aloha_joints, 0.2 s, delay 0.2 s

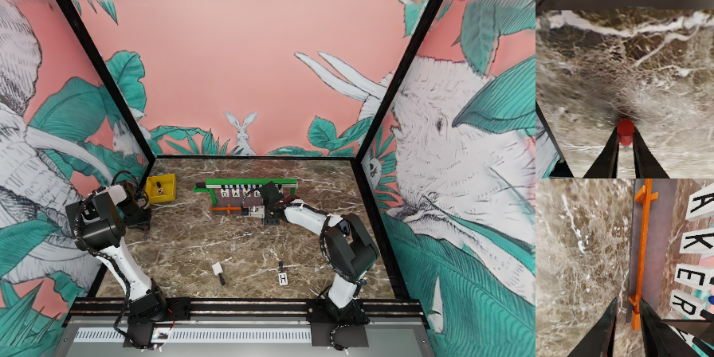R joints 38 100 67 -27 2 -60, 342 -56 93, 41 27 -87, 90 4 43, 29. L joints 24 118 78 -55 -1 14, 311 467 15, -8 -3 -100, 23 -97 1, 18. Camera -118 -55 897, 63 -1 -78, 0 -100 1
[0.413, 2.056, 1.369, -0.961, -0.013, 0.244, 0.19, 0.655, 1.740, 1.162, -0.476, 0.038, -1.040, 0.33]

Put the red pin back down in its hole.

[0.413, 2.056, 1.369, -0.961, -0.013, 0.244, 0.00, 0.614, 1.637, 1.107, -0.490, 0.025, -1.073, 0.33]
